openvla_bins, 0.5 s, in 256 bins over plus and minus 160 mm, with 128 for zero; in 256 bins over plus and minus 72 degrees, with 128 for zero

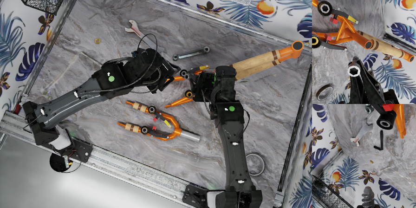R 129 -92 993, -43 -46 78, -25 89 38, 12. L 57 -99 923, 70 -13 70, 45 -68 -58, 39. Camera 1181, 0 -25 -97

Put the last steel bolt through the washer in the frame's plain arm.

128 128 128 128 128 128 0 129 128 129 128 128 128 108
